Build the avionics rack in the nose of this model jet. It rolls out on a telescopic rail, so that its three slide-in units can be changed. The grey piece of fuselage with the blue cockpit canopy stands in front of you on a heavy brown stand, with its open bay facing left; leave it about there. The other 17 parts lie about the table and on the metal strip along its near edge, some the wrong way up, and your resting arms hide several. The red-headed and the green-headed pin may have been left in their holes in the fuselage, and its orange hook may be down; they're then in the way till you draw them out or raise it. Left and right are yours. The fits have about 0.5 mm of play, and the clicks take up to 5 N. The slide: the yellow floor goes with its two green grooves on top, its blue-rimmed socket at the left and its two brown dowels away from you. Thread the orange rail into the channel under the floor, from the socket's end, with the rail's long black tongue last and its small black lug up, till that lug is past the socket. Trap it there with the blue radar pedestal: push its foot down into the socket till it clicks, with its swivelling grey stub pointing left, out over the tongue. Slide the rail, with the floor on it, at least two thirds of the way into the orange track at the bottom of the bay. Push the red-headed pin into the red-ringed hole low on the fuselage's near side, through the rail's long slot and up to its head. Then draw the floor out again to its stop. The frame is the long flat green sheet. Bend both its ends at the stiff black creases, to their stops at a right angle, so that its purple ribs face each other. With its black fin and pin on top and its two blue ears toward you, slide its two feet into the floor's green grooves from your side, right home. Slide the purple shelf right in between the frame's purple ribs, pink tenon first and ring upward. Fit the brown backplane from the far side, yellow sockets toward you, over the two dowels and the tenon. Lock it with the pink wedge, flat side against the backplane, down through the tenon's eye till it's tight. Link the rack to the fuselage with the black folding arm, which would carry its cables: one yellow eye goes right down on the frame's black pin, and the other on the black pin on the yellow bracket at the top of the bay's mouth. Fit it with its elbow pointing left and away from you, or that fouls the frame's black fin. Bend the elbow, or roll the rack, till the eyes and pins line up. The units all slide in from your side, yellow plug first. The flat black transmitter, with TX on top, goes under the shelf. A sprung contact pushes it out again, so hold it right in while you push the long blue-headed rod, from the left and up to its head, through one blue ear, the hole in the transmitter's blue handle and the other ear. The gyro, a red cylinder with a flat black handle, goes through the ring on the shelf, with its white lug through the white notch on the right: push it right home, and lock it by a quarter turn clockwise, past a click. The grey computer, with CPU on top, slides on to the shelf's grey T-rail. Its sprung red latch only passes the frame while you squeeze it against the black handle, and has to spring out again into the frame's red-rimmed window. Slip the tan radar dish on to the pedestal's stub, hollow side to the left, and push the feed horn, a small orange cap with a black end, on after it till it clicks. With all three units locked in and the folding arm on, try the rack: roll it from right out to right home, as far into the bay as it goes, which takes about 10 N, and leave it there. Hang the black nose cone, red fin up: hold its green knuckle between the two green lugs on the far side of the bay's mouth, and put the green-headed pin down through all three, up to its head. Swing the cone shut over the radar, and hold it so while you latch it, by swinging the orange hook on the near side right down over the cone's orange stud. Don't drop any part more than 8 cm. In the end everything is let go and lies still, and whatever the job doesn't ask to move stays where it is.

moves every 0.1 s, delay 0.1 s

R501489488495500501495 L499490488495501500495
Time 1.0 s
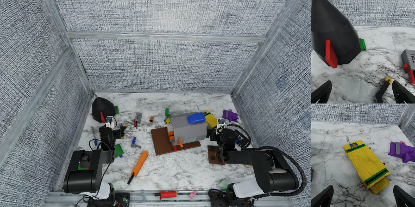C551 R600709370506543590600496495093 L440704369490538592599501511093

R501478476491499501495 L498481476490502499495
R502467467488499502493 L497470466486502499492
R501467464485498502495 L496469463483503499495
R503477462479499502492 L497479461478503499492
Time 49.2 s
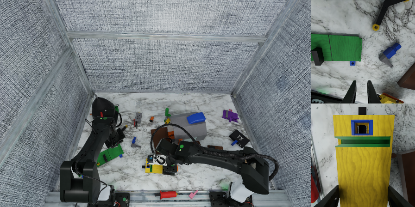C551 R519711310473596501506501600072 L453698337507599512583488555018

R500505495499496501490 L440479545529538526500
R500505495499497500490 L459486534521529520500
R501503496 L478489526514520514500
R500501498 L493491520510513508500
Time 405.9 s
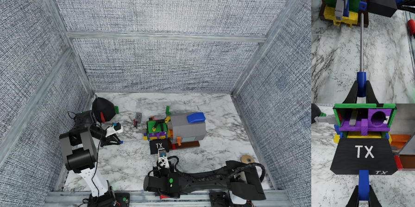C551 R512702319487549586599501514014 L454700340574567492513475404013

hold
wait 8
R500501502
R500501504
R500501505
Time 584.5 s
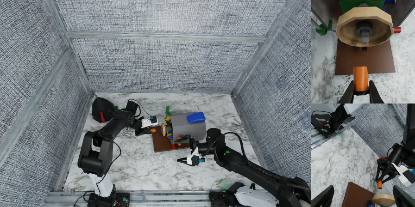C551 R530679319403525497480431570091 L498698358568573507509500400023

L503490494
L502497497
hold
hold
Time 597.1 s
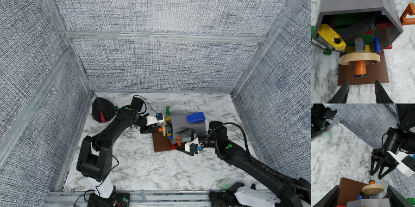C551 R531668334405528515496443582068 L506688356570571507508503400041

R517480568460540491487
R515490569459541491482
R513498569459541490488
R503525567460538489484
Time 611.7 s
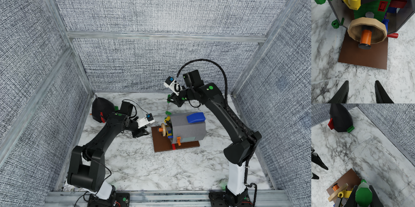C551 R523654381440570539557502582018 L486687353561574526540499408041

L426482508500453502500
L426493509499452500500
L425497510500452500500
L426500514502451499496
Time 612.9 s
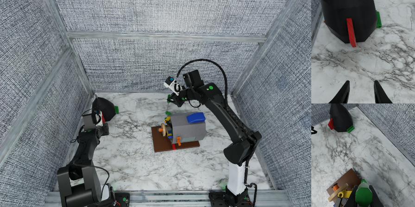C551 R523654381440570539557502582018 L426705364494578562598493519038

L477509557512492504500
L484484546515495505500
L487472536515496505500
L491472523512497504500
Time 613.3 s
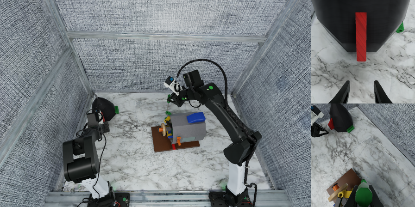C551 R523654381440570539557502582018 L421713374489577563597493524038

L493477518510498503500
L494479516508498503500
L495480515508498503500
L496482512507499503500
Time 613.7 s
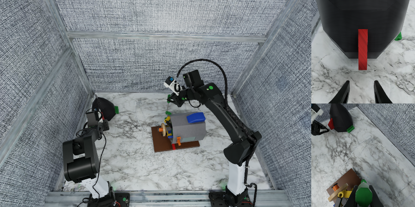C551 R523654381440570539557502582018 L421711376488575565597493525038

L498488508505499502500
L500492504
L500494502
L500496501
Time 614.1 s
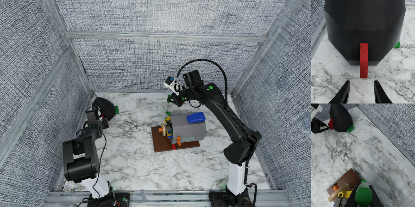C551 R523654381440570539557502582018 L420709378486572568596494526038

L500496500
L500497500
L500497500
L500498500
hold
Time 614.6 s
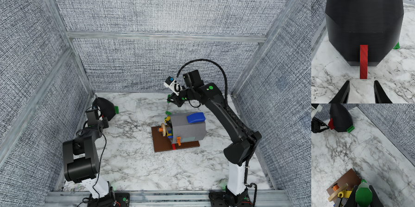C551 R523654381440570539557502582018 L420708378486571569596494526038

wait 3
L500504504
L500507508
L499510511
L499516511
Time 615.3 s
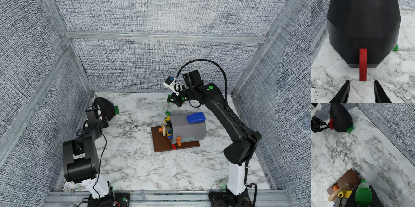C551 R523654381440570539557502582018 L419706380485569571596494526038

L499521509497501499500
L500521504496501499500
L500518505497500499500
L500517505
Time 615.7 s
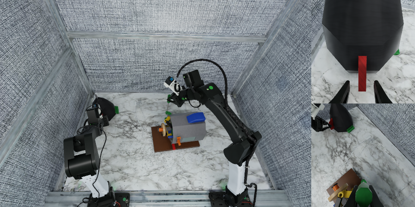C551 R523654381440570539557502582018 L419708382486570570597494526038

L500519507
L500521506
L500519503497500499500
L500516501
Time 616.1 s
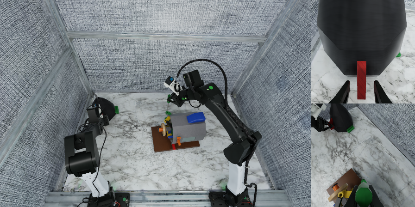C551 R523654381440570539557502582018 L419710384486570570597494525038

L500514500
L500514500
L501514500
L500514500
L501513499
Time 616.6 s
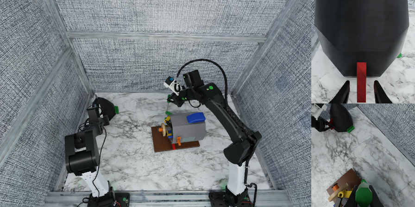C551 R523654381440570539557502582018 L419711385486570570597494525038

L501508499
L500503500
hold
L500501500500500500463
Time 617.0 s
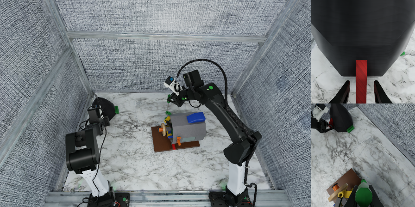C551 R523654381440570539557502582018 L419713384486571569597494525038

L500501500500500500463
L500500499500500500485
L500501499500500500490
L500501499500500500490
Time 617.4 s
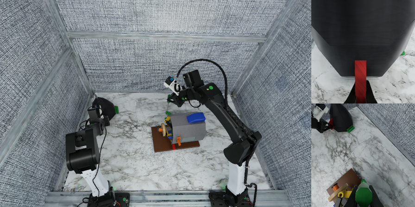C551 R523654381440570539557502582018 L419713385486571569597494525011

L500501499500500500490
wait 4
L500494499
L500488499
L500482499
L500476499
L500470498500501500490
L501464498500502501490
L505462493501508501490
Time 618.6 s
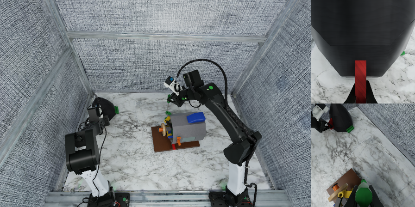C551 R523654381440570539557502582018 L419712384487573567596494526011

L508460490503515502490
L512463486504521502490
L513468484503524502490
L516475481502526502490
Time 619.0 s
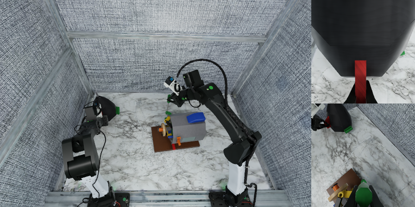C551 R523654381440570539557502582018 L420705380493574567599495515011

L519481478501527501490
L522483476501528500490
L522483475501528500490
L524484474501529500490
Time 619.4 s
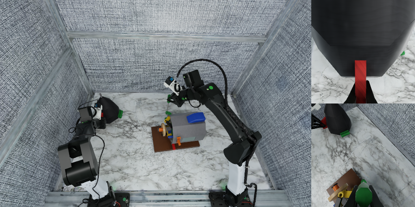C551 R523654381440570539557502582018 L423703375507575565600496494011

L525485474501529500490
L527485473502529499490
L528485473503529498490
L530486473504529498490
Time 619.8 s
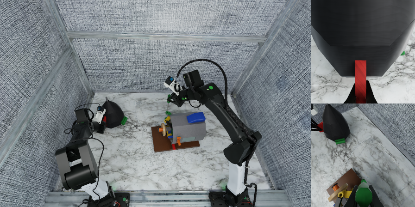C551 R523654381440570539557502582018 L427703367523578559595496468011

L531487472504529497490
L534491470504529496490
L536495467503529495490
L538499465503528494490
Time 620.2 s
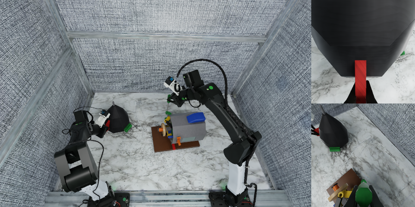C551 R523654381440570539557502582018 L432703362534578553586498449011

L540501464503528493490
L541502463504527492490
L541500466504526492490
L534496473504520492490
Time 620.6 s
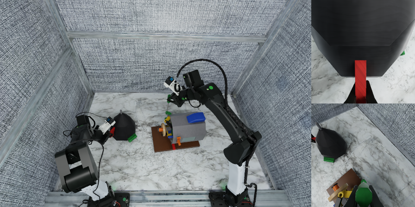C551 R523654381440570539557502582018 L439708354545578543572497430011

L524496484504520491490
L516498490504520490490
L513498493503516490490
L508495497502511490490
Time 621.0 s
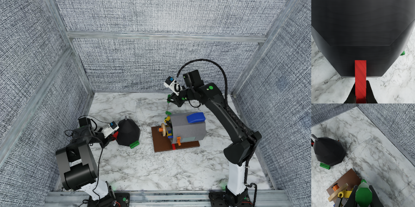C551 R523654381440570539557502582018 L443710351553576536558498419011

L505494496501507492490
L502494498500505493490
L502494498499504492490
L501494499499503493490
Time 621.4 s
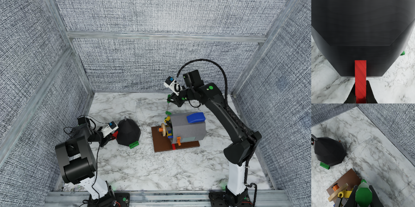C551 R523654381440570539557502582018 L442711353557574535553498415011

L500493499499503493490
L500493500499502494490
L501493499500502494490
L503493497499501494490
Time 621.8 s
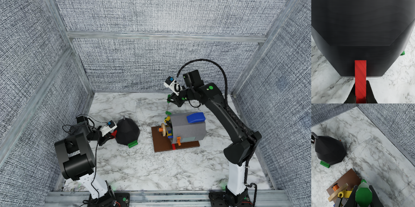C551 R523654381440570539557502582018 L440711354558574534552498415011

L505493495499501494490
L505493495499501494490
L505493495499501494490
L505493495499501494490
L505494495499501494490
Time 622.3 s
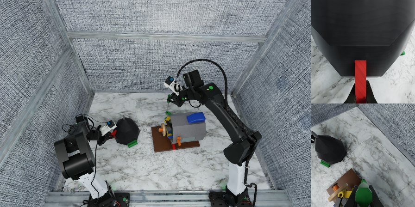C551 R523654381440570539557502582018 L439711355558574534552499414011

L507494496499501494490
L507495496499501495490
L506496498499500496490
L504497499
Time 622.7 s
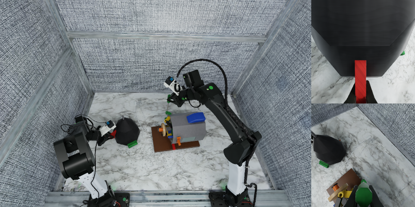C551 R523654381440570539557502582018 L440710354561572533551496414011

L502498500
hold
hold
hold
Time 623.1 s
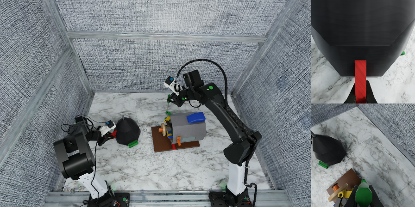C551 R523654381440570539557502582018 L441710353562571533551495414011

L500502501
L500505501
L499508501
L499511501499499501490
L500513500
L500514498
L500513497
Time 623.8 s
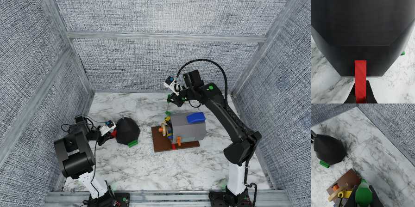C551 R523654381440570539557502582018 L440711355562571534551496414011

L501511496497499500490
L501510495
L501509495
L501508495
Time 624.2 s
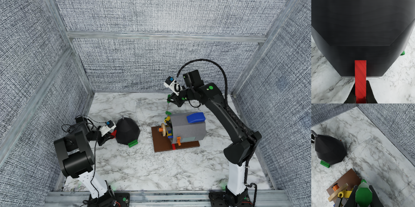C551 R523654381440570539557502582018 L440712355562571534552496414011

L501508495
L501507496
L500506497
L499503499
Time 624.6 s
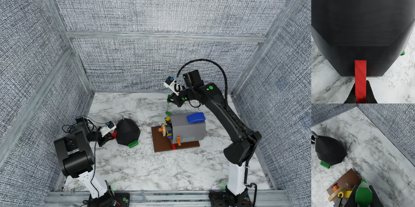C551 R523654381440570539557502582018 L440713354562571533552495415011

L500500500500500500490
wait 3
L500500500500500500517
L500500500500500500517
L500500500500500500514
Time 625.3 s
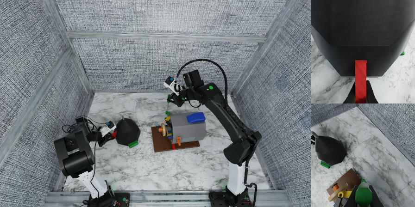C551 R523654381440570539557502582018 L440713354562571533552495415019

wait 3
L493496496
L488493493
L486491492
L488491495
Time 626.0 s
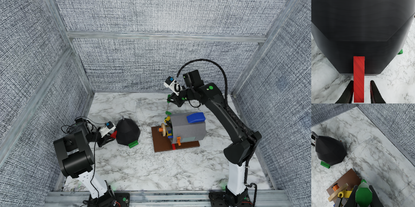C551 R523654381440570539557502582017 L439713353562571533552493415026

L490490496
L491491496
L490490496
L490490496
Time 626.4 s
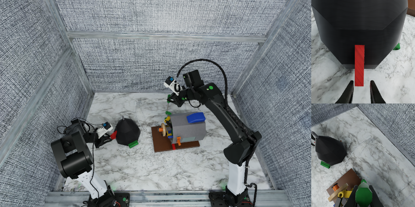C551 R523654381440570539557502582017 L436711351563571533553493415026

L491491496
L491491496
L492491497
L494493498
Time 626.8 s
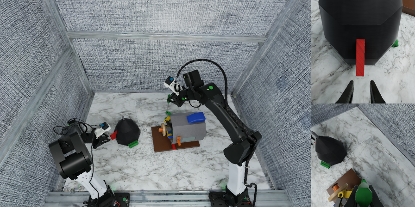C551 R523654381440570539557502582017 L434710350563571533553493415026

L497495499
L497495499
L497495500
L497495500
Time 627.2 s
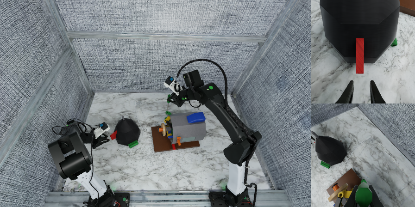C551 R523654381440570539557502582017 L433709349563570533552493415026

L497496501
L498498500
hold
hold
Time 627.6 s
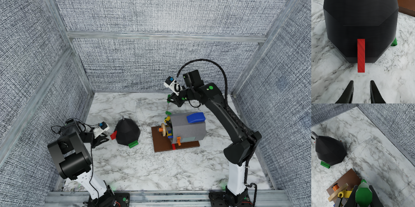C551 R523654381440570539557502582017 L433708350563570533551494414026

hold
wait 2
L494498499492488498500
L489496498485477495500
L485494498479468493500
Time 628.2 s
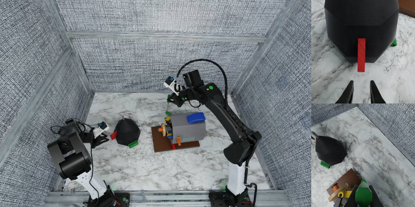C551 R523654381440570539557502582017 L432708349563570533555491417026

L483492497476463492500
L483492497475461492500
L483493496473460492500
L485496496472459491500
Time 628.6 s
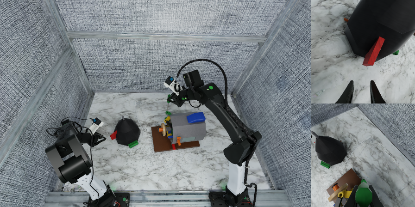C551 R523654381440570539557502582017 L428706348557573538577469444026

L486497497472459491500
L487497498472459491505
L488497499473459491505
L490498500473458490500
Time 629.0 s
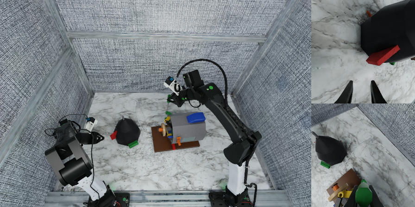C551 R523654381440570539557502582017 L425705347551578537585448493030

L492498501473459490500
L496499502473459489500
L498500503474459489500
L502503502473460488500
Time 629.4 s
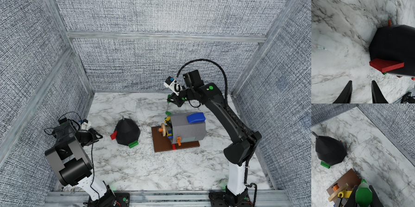C551 R523654381440570539557502582017 L424705347547581535571442539030

L503505502473460487500
L503506503473460487500
L503508503472460487500
L504510503471460486500
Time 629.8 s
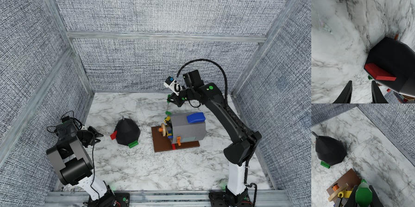C551 R523654381440570539557502582017 L426705348547582532541447574030

L504511502471459486500
L504510502471459486505
L505509503471459486505
L509501506471459488500
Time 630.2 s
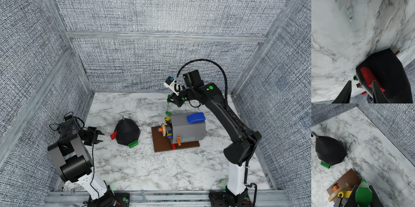C551 R523654381440570539557502582017 L428707349548583529507463593033

L514494508471458490500
L522493506471457492500
L528495502471456493500
L519497498479466497500
